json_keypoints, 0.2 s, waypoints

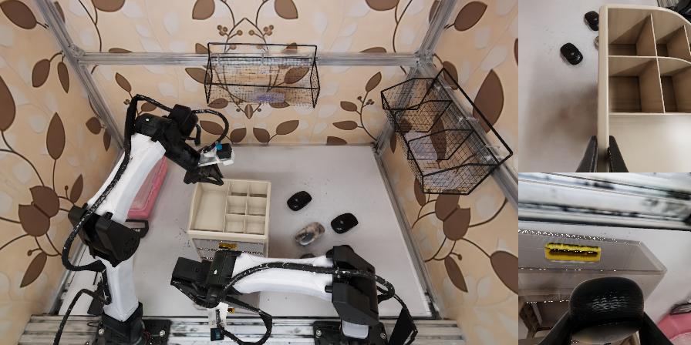R 90 68 112, 19 20 -96, -11 98 18, 59. L 334 64 278, -5 -63 -77, -100 7 0, 9. Camera -129 -58 883, 63 1 -78, 1 -100 -1
{"right": {"points": [66.6, 43.8, 226.9, 94.2, 28.7, 104.5, 85.5, 106.3, 118.7]}, "left": {"points": [339.6, 139.5, 371.2, 319.5, 64.8, 278.3, 348.5, 62.8, 278.2]}}

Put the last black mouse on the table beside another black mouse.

{"right": {"points": [66.2, 42.7, 242.0, 92.4, 39.2, 119.3, 86.1, 110.0, 138.0]}, "left": {"points": [338.5, 138.7, 371.7, 322.3, 64.2, 278.3, 345.1, 62.7, 278.4]}}
